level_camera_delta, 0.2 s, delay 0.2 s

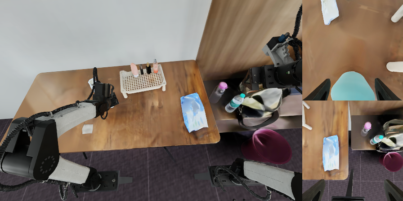R 341 379 285, -3 88 48, 100 1 4, 94. L -300 630 388, -24 76 60, 92 -1 39, 70. Camera 700, -7 86 51, 100 8 0

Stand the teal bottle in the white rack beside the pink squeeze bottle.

R500500500 L500511500497501500474
